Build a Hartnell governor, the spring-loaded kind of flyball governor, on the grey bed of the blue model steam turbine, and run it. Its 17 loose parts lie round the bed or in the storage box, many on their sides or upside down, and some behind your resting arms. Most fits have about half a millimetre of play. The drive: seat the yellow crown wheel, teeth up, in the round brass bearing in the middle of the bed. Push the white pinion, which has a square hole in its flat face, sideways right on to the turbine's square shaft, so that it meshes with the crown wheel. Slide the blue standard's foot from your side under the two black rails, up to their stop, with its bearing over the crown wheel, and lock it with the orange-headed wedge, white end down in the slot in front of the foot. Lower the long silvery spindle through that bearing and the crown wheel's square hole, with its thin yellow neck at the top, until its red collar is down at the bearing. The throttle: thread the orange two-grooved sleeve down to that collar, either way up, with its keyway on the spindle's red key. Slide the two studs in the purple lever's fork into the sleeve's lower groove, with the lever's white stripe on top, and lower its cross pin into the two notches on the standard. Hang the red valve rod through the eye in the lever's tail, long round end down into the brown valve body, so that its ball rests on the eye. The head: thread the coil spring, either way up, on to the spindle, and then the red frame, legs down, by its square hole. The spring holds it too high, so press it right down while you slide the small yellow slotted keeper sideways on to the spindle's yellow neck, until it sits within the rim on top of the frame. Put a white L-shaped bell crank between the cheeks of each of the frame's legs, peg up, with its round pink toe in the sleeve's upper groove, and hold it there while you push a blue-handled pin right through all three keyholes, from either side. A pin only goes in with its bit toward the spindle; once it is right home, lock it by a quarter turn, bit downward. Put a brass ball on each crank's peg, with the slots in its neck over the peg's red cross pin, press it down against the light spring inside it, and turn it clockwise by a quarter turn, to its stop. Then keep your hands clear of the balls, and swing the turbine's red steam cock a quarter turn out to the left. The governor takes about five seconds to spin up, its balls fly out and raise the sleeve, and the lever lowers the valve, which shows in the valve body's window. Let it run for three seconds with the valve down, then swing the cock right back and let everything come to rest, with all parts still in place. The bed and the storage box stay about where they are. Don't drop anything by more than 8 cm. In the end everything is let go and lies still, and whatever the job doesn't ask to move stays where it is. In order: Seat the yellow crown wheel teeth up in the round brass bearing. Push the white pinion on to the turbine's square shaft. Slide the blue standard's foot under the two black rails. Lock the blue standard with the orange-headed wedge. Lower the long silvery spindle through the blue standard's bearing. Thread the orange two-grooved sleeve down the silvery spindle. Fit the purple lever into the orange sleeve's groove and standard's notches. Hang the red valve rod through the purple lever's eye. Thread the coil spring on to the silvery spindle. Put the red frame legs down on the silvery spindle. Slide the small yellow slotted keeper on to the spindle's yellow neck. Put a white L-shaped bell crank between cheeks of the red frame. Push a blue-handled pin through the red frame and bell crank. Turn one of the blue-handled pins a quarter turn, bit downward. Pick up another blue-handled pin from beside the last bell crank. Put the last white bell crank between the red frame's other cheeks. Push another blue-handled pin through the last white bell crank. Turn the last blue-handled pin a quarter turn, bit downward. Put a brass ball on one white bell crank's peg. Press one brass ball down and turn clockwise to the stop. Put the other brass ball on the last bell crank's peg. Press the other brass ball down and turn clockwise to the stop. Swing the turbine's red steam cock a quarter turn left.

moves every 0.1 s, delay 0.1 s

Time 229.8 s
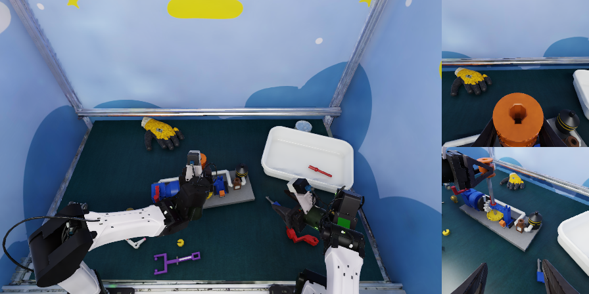C550 R545671343433537565569499572059 L483668375505519598600498495044

L499510498
L499511498
L498512498
L498513498
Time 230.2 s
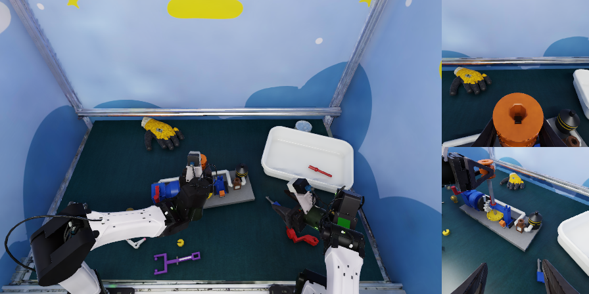C550 R545671343433537565569499572059 L483669375505518598600498495044

L498515498
L499515498
L499516498
L499517498
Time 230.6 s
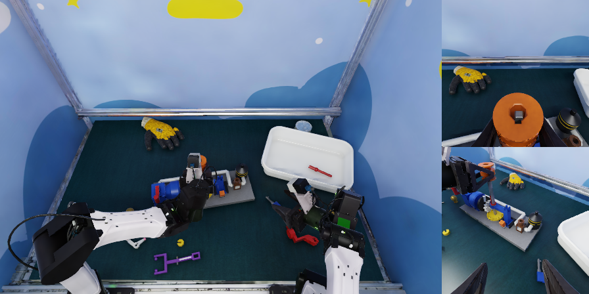C550 R545671343433537565569499572059 L483671375505518598600497495044

L499519498498501502490
L499522498498502503490
L499525498497502504490
L499527498497503504490
